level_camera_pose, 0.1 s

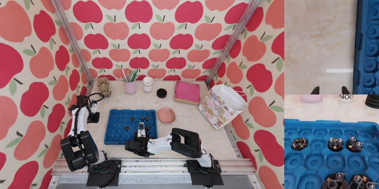R 1 836 359, 0 36 93, 100 -2 0, 16. L -316 761 387, 0 97 24, 100 0 -2, 26. Camera 875, 0 78 63, 100 0 0
R500709340500536593600498500016 L421690347500597524600500498026

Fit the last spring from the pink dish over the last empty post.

R500710340501536593600497500010
